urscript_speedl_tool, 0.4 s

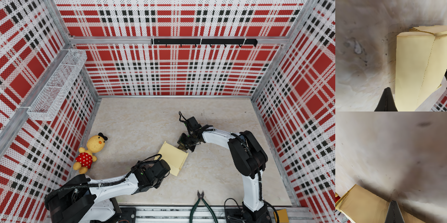R 68 889 437, -52 85 4, 76 49 -44, 0. L -32 868 287, 28 84 47, 44 -55 71, 0. Camera 911, 0 78 62, 100 0 0

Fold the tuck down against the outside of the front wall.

speedl(in_tool([0.000, 0.000, 0.000, 0.00, 0.00, 0.00]), a=5) # right
rq_move(255) # right
speedl(in_tool([0.002, 0.013, 0.028, 0.02, -0.01, -0.01]), a=5) # left
rq_move(255) # left
